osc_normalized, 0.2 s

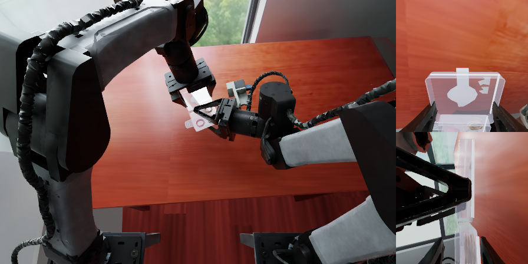R 310 -4 81, 33 91 -27, -8 -25 -96, 44. L 362 6 79, -11 -25 -96, 32 -92 21, 68. Camera 53 -3 559, 40 1 -91, 0 -100 -1

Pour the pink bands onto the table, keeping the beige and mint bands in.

[-0.001, 0.003, -0.007, -0.010, 0.007, -0.009, 0.06, 0.000, -0.030, 0.000, -0.024, -0.025, -0.113, -0.36]
